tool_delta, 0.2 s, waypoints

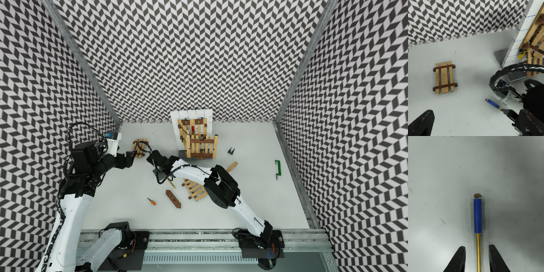R -240 828 433, -36 85 39, 74 0 67, 22. L -344 590 407, 20 51 83, 97 1 -24, 82. Camera 887, -1 77 63, 100 1 0

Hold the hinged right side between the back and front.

R499500502500499500501 L487443561512476492501
